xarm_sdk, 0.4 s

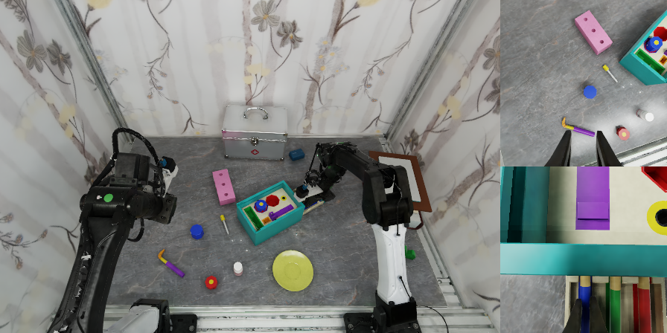R 386 -150 32, -26 45 -86, 86 51 1, 9. L 243 267 263, 49 -17 -85, -33 -94 0, 25. Camera -127 59 881, 63 -1 -78, -1 -100 0
right.set_servo_cartesian([386.5, -150.3, 31.5, 179.6, -31.0, 120.7])
right.set_gripper_position(82)
left.set_servo_cartesian([242.9, 267.1, 262.9, -180.0, -31.4, -19.2])
left.set_gripper_position(219)

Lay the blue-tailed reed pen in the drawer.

right.set_servo_cartesian([386.2, -149.6, 31.9, 179.5, -31.4, 120.6])
right.set_gripper_position(194)
left.set_servo_cartesian([242.8, 267.0, 262.9, -180.0, -31.3, -19.2])
left.set_gripper_position(221)
